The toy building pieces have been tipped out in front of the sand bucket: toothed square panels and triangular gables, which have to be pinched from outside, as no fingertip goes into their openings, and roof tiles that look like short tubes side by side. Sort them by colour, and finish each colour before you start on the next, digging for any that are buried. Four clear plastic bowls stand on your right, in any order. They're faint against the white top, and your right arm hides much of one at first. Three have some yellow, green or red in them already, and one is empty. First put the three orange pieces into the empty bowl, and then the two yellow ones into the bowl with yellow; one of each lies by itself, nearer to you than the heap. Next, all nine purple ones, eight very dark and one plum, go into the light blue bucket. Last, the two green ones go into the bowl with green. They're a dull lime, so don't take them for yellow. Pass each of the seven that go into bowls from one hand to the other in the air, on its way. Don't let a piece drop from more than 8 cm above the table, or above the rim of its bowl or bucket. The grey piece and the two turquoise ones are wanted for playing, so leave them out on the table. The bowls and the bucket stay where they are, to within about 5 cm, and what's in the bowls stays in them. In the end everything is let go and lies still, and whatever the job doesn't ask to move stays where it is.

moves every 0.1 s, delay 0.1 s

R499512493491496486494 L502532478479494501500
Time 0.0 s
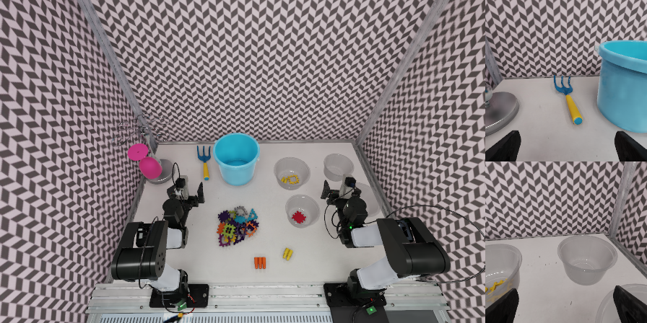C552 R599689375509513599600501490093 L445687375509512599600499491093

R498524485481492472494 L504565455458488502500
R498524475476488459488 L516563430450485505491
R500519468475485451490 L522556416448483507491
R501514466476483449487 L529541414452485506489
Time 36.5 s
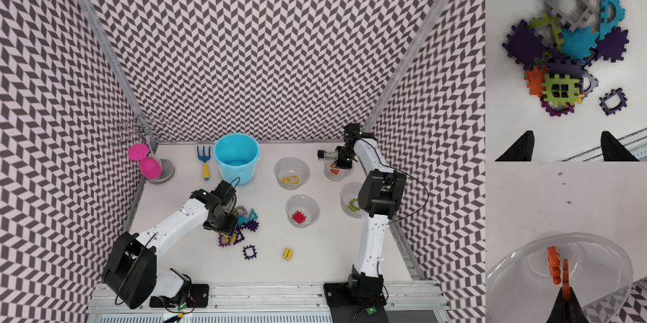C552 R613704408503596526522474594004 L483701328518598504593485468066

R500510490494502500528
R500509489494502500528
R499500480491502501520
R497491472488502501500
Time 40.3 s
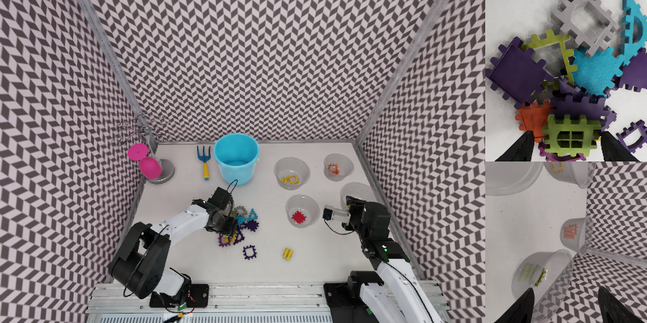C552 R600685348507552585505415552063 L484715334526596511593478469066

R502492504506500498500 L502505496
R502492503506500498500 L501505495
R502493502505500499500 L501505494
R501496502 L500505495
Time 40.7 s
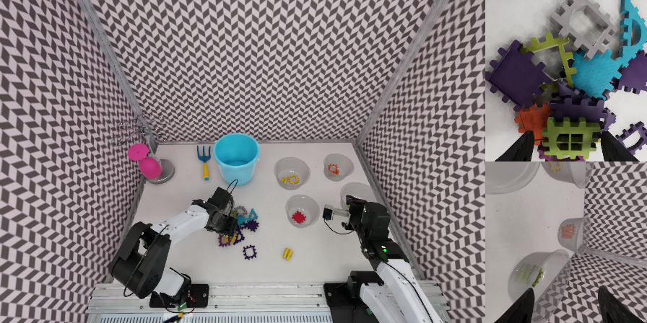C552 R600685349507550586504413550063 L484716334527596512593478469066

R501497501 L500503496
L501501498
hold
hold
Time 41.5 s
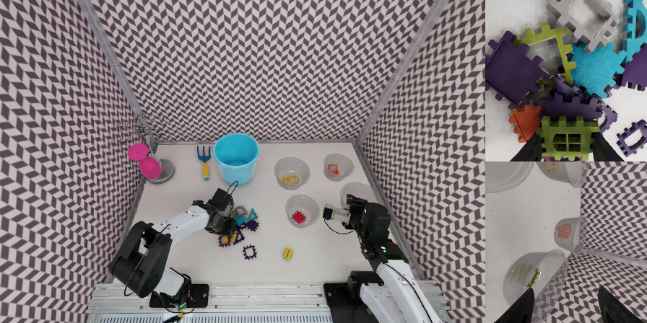C552 R600684349508548588503412548063 L484717333527596510592477469048

L500500500500500501484
L500499501500500500484
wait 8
L494493493497501503490
L488487486494502505490
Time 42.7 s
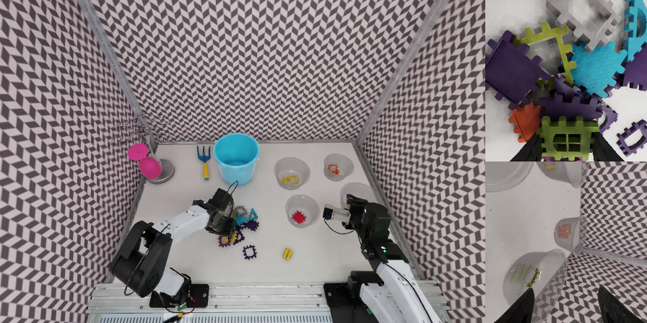C552 R600684349508548588503412548063 L484717333526596509592478469048

L476476487494503509490
L465468490495504512490
L447473502497503517490
L431484510496501522490
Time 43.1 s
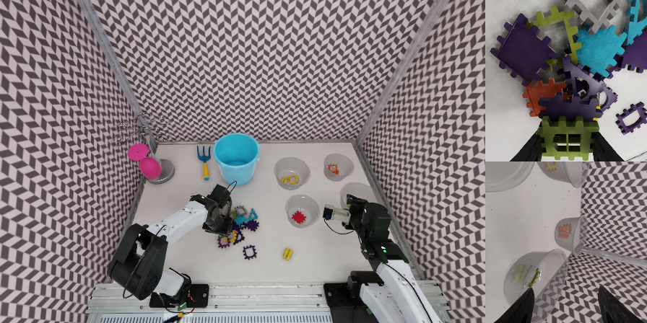C552 R600684349508548587503412548063 L480710331520598503593482469048

L431503514496499522490
L438516516497498520490
L463526511499499513490
L481529509501500506490
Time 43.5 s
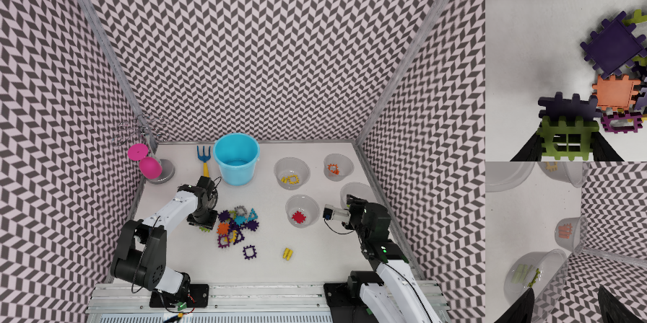C552 R600684349508548587503412548063 L461711336503600499597497475048

L492528500501501503490
L493526492498501503490
L493516494
L494509497
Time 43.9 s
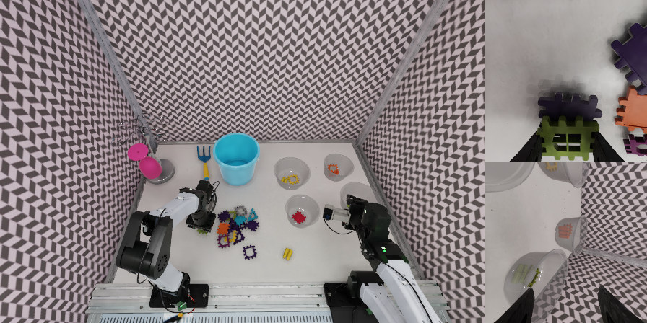C552 R600684349508548587503412548063 L459718336500600497597499475048

L495504499
L494504498
L494503496500501502516
L494503496500501502516
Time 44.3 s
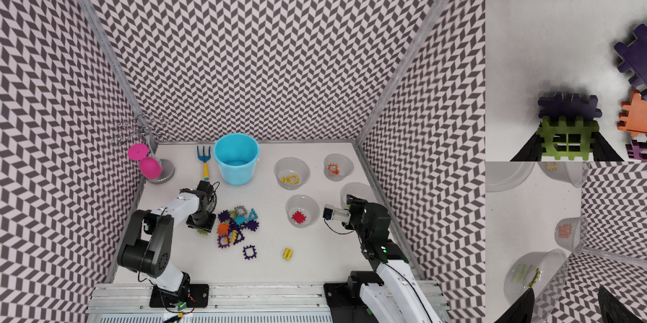C552 R600684349508548587503412548063 L459719336500600498597500475049

L493492489496499502514
L493479485494496503500
L507464486495492502500
L522452492499489501500
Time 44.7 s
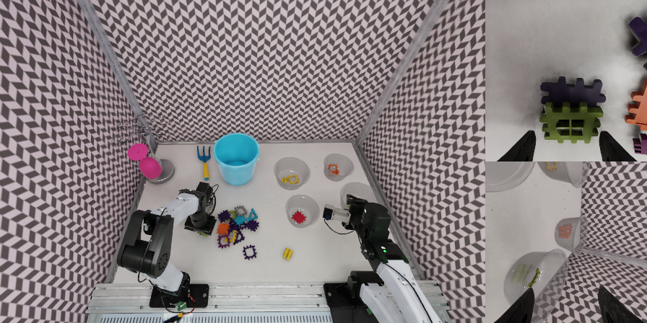C552 R600684349508548587503412548063 L457718333497600493597501476063

L544453496503488499500
L558459494503488498500
L555470493503493497500
L549475496502496497500
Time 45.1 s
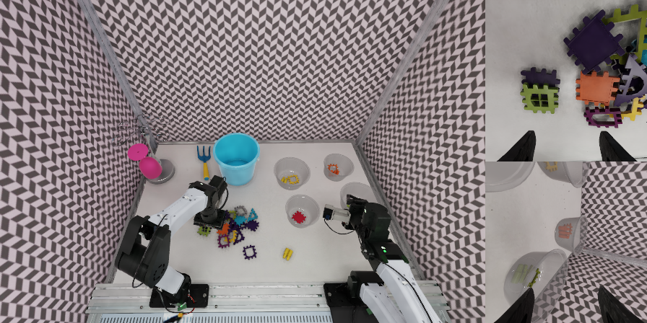C552 R600684349508548587503412548063 L471706334498600498598501479063

L529486497500497498500
L514492497499496499500
L504496496498496499500
L502496497498496499500
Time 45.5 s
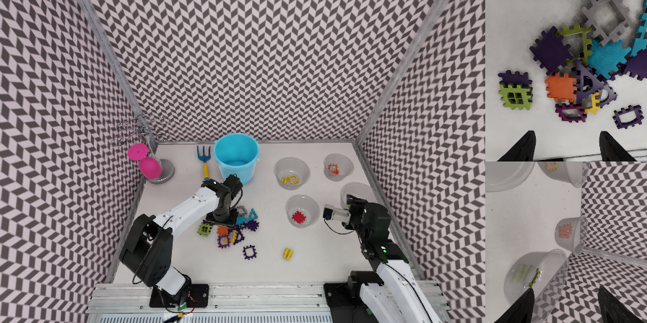C552 R600684349508548587503412548063 L480702333500600500598500479063

L502496498499497499500
L503496498
L503496499
L503497500
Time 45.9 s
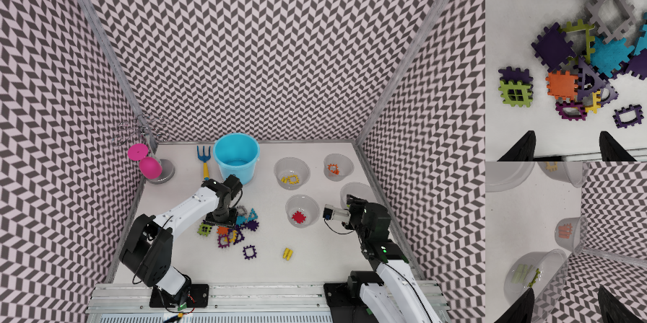C552 R600684349508548587503412548063 L480701333499600499598500481063

L502498500
hold
hold
hold
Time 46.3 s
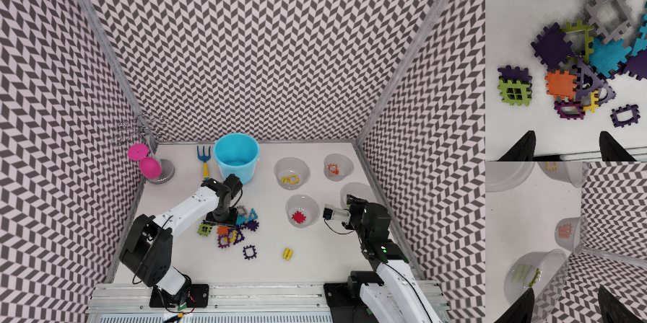C552 R600684349508548587503412548063 L481701333500600499598500483063

L516507513508499497491
L532514525516498494491
L532527519513500496493
L522540508506501501500
L507534503502500503500
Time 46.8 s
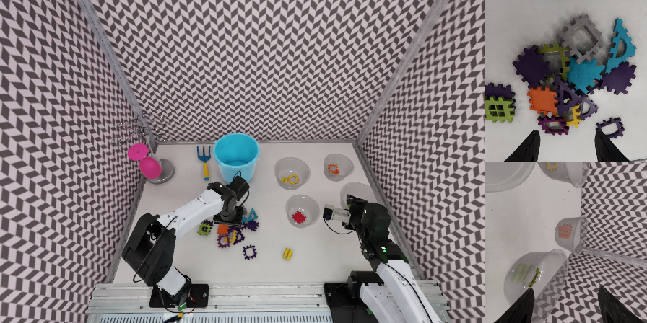C552 R600684349508548587503412548063 L489704336505600508598496482055

L501522503502500503500
L499509505503499501500
L499506504503500502500
L499510505503500501500
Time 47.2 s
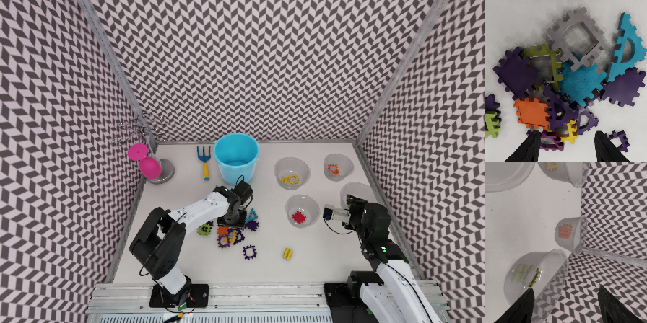C552 R600684349508548587503412548063 L490710336505600507598497482054

L501514507504500501500
L500520506503500501500
L500524505
L497524501500500502500
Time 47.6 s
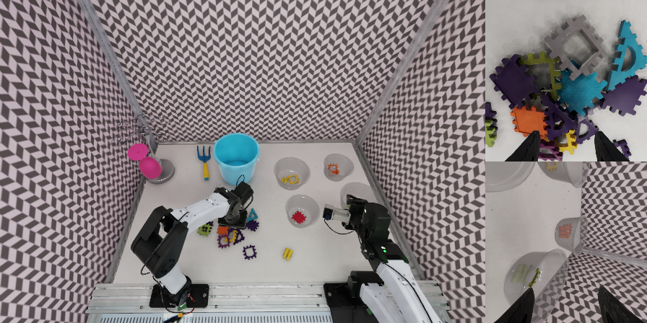C552 R600684349508548587503412548063 L491713338505599510598497482054

L495522498499500503500
L495515499
L496510499
L496506500
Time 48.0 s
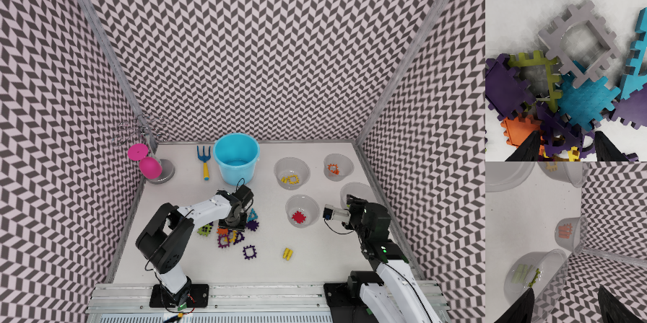C552 R600684349508548587503412548063 L491717337504600509598498482054

L496506499
L495506499
L495506499
L496505499
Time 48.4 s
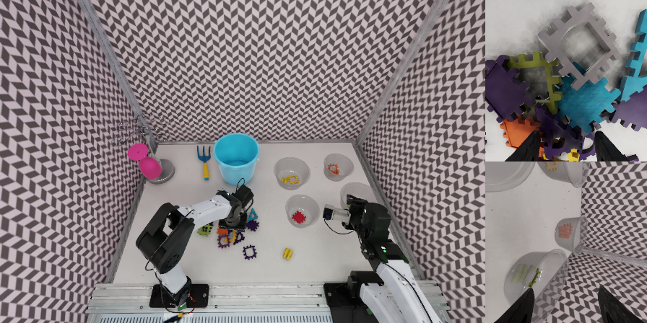C552 R600684349508548587503412548063 L491718338504600509598498482054

L497504499
L498503499
L498502498
L499501498
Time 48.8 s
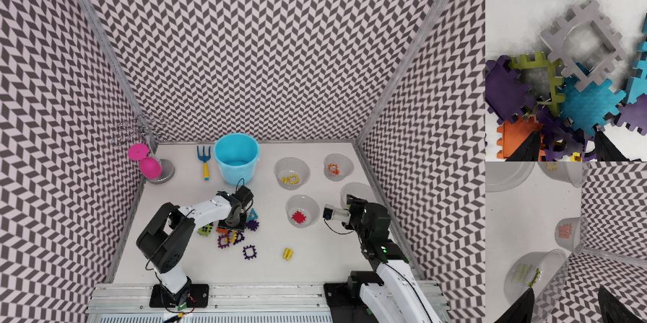C552 R600684349508548587503412548063 L490718338503599510598499482054

L499501498
L499501498
L499501498
L499501498
L499501498
L499501498
L499501498
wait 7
L499500499499500500463
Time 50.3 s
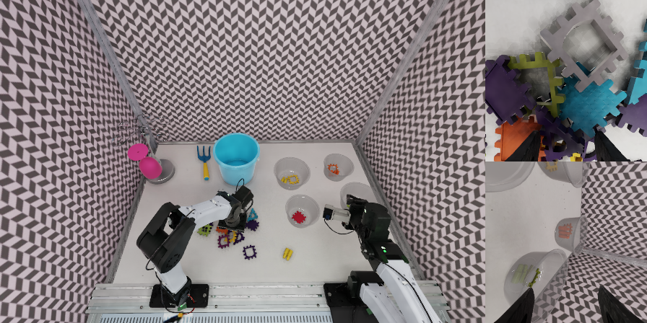C552 R600684349508548587503412548063 L490719338503599510598499482054

L499500499500500500463
L501499500500500500479
L501499500500501499480
L501499501500500499480
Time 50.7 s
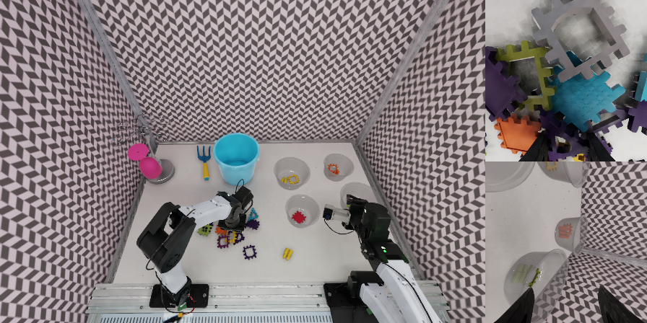C552 R600684349508548587503412548063 L490719337502600509598500482038

L501499501500500499480
L502499500
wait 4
L497490496499504502490
L493480491497507504490
L487469501500522505490
L484458515504535504490
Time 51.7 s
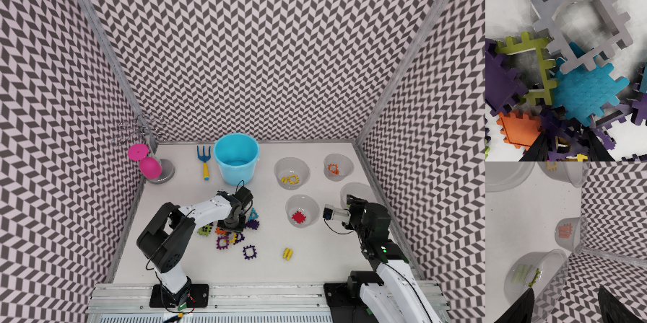C552 R600684349508548587503412548063 L488718335499600505598502478038

L479461537510550503490
L472470553514559504490
L463482556514563508490
L462487556514565510490
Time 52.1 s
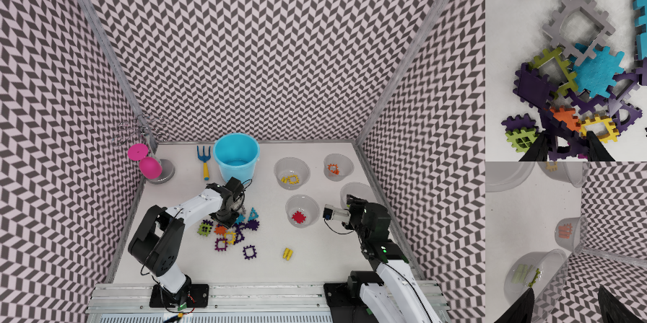C552 R600684349508548587503412548063 L479711341499600507580505440038

L463488559515562511490
L463490562516559512490
L469500557515547510490
L473509552514535508490
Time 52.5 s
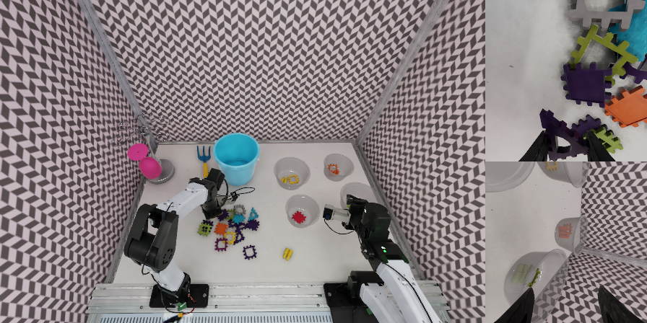C552 R600684349508548587503412548063 L465712353496599514536515408038

L485515534510519504490
L492518518506507502490
L498510511504501500490
L500502512505499500490
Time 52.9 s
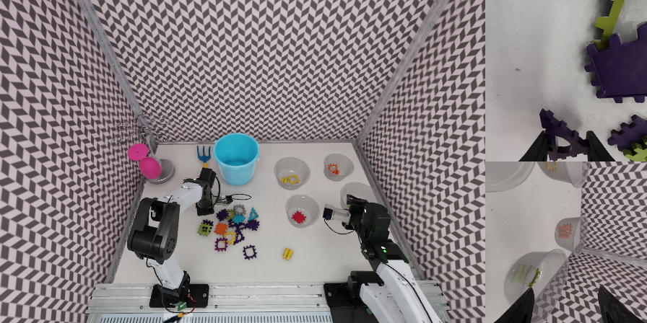C552 R600684349508548587503412548063 L459718358495598518517518403038

L501496515506499499490
L501494515507499499490
L500494513506499499514
L500494513506499499512
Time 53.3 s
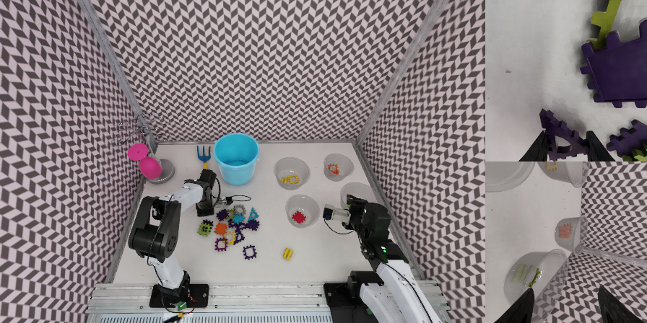C552 R600684349508548587503412548063 L459719359495598518517518403038

L499484504502495499510
L497474495498490499500
L505464482498472494506
L514456472500455488507
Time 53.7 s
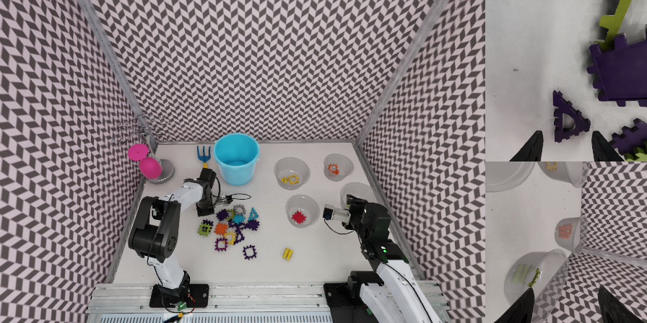C552 R600684349508548587503412548063 L459717359495598517522518404050

L522462461500444484511
L528472454499440482508
L527485446495438481509
L525491442492437482506
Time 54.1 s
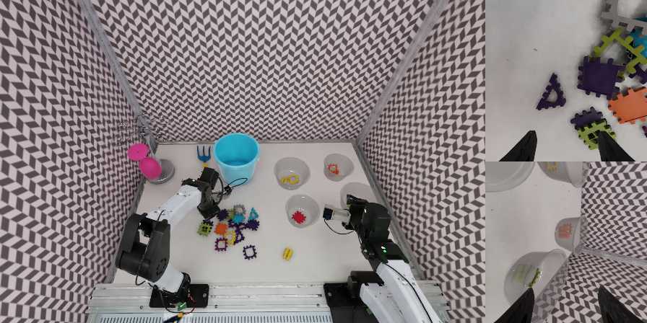C552 R600684349508548587503412548063 L465706350499598519564515425062

L525490443492437483505
L525488445492437483500
L525488446491439484500
L524489447491441485500
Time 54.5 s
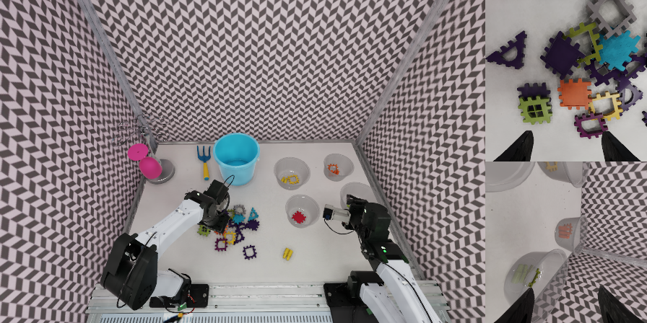C552 R600684349508548587503412548063 L473704333506599514595498469068

L521491456493457488500
L517493464495472491500
L508495478497483494500
L503497488498489497500
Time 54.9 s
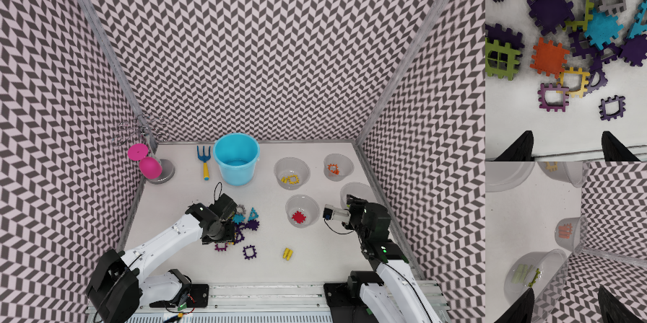C552 R600684349508548587503412548063 L481701320514598513599486505068

L499498494498493499500
L499499496499495500500
L499499496499497500500
L499499496
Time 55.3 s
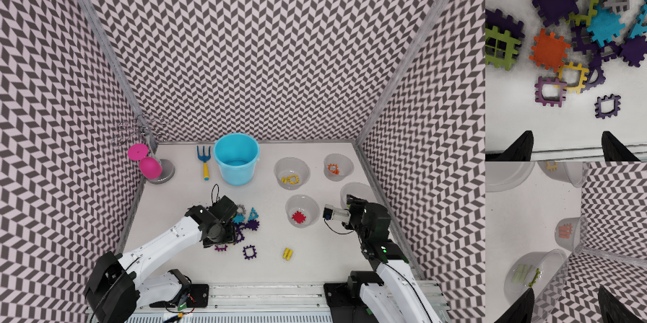C552 R600684349508548587503412548063 L482701319514598512598484512068

L499499497
L499498497
L499499498
hold
